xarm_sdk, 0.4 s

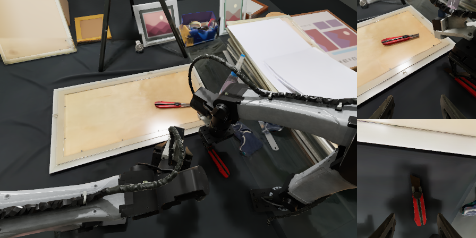R 203 -94 76, -6 -3 -100, 35 -94 0, 57. L 162 46 150, 78 -24 -59, -30 -95 -2, 63. Camera -2 71 635, 48 -8 -88, -7 -100 5
right.set_servo_cartesian([203.1, -93.9, 75.8, 179.9, 4.0, 20.3])
right.set_gripper_position(516)
left.set_servo_cartesian([161.6, 46.2, 149.7, -178.2, -54.1, -19.1])
left.set_gripper_position(574)

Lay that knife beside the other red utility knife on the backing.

right.set_servo_cartesian([183.7, -103.0, 68.6, 179.9, 4.5, 25.2])
right.set_gripper_position(527)
left.set_servo_cartesian([161.6, 46.2, 149.6, -178.2, -54.1, -19.1])
left.set_gripper_position(564)
